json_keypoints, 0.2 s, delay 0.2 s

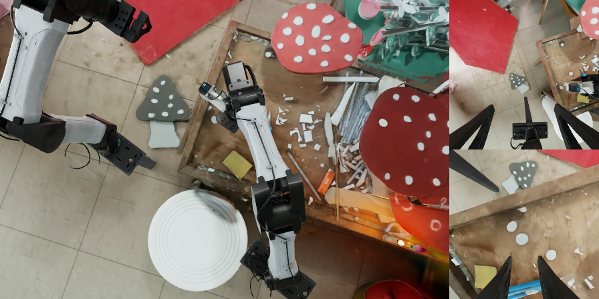R 277 65 56, -2 18 -98, 100 2 -2, 41. L 275 349 309, 44 -2 -90, -1 -100 2, 95. Camera 72 -66 1010, 12 9 -99, 60 -80 0
{"right": {"points": [279.8, 43.5, 174.2, 246.7, 64.6, 56.7, 307.6, 65.5, 55.5]}, "left": {"points": [222.1, 352.1, 416.5, 274.3, 292.0, 310.0, 275.7, 406.5, 307.6]}}

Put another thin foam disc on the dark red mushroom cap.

{"right": {"points": [272.3, 55.9, 158.2, 239.2, 73.7, 40.1, 300.5, 77.3, 39.5]}, "left": {"points": [222.1, 352.1, 416.5, 274.3, 291.9, 310.1, 275.7, 406.4, 307.7]}}
